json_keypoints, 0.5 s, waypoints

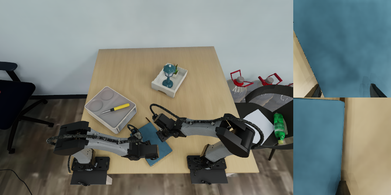R 161 -79 17, 24 28 -93, 61 -79 -8, 0. L 75 22 32, 41 -15 -90, 24 -93 27, 64. Camera -195 -15 930, 56 2 -83, -1 -100 -3
{"right": {"points": [131.5, -112.8, 128.5, 154.8, -71.4, 17.8, 167.0, -87.2, 16.3]}, "left": {"points": [26.3, 40.3, 140.5, 85.4, -17.4, 43.8, 64.9, 61.3, 21.1]}}

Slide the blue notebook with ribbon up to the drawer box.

{"right": {"points": [135.0, -112.4, 126.4, 156.6, -69.3, 16.0, 169.2, -85.3, 14.1]}, "left": {"points": [30.4, 37.6, 161.0, 91.5, -22.8, 67.2, 70.8, 54.6, 41.7]}}
